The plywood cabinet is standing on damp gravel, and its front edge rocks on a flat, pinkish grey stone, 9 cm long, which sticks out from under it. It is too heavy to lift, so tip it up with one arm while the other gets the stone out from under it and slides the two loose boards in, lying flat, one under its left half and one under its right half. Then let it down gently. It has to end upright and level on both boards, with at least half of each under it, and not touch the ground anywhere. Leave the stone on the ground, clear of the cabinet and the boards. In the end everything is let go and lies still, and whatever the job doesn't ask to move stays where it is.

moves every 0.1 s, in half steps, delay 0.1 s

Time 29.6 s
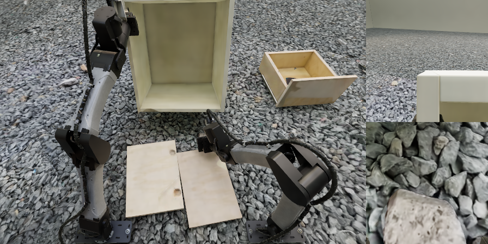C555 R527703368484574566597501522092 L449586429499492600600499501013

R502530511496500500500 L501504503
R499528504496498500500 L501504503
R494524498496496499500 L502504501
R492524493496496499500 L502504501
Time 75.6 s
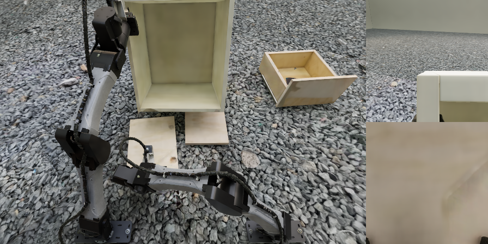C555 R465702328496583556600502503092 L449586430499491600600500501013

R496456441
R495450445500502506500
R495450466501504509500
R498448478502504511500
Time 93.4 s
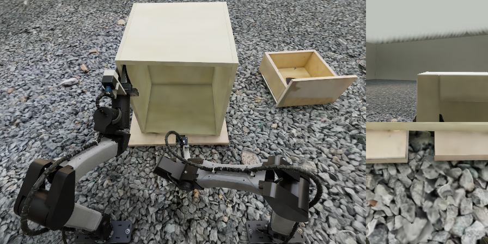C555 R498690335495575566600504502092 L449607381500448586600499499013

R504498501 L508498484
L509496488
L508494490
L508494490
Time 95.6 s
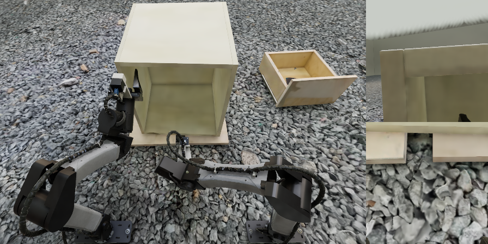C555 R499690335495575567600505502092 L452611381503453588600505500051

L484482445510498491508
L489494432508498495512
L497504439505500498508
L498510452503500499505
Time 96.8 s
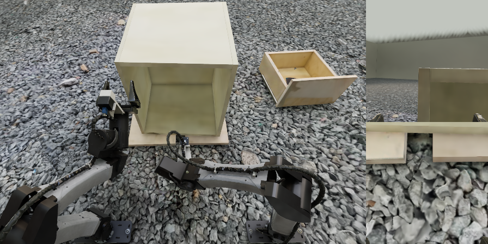C555 R499690335495575567600505502092 L449609364499449586600498500074

L502512488
L504510495
L504512500
L504512501
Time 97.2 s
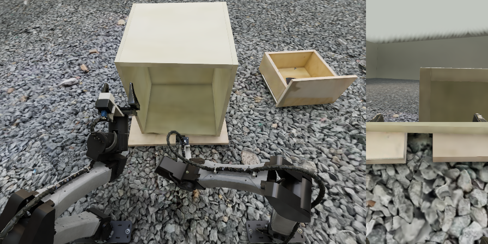C555 R499690335495575567600505502092 L449609363499449586600498500074

L504510501
L504510501
L504510501
L504506501
L504504501
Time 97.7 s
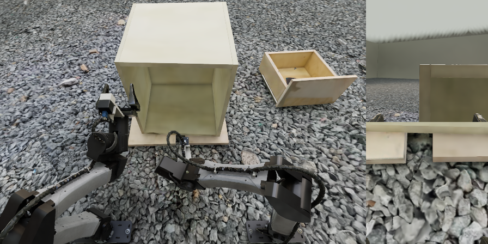C555 R499690335495575567600505502092 L449610363499449586600500501074

hold
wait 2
L503502503
L503502503
L502502501
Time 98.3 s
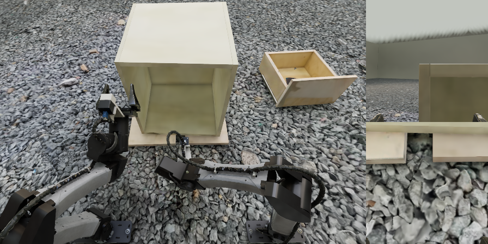C555 R499690335495575567600505502092 L449610363499449586600500501074

hold
hold
hold
hold
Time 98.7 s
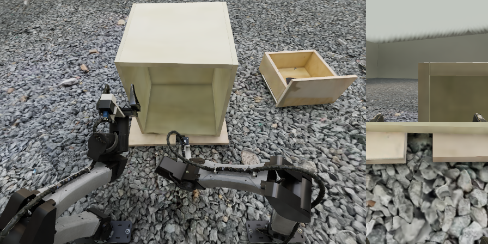C555 R499690335495575567600505502092 L450610363499449586600500501074

hold
hold
hold
hold
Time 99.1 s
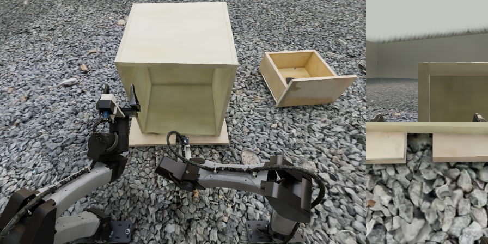C555 R499690335495575567600505502092 L450610363499449586600500501074

hold
hold
hold
hold
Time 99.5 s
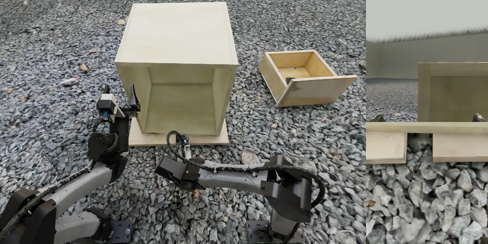C555 R499690335495575567600505502092 L450610363500449586600500501074

done
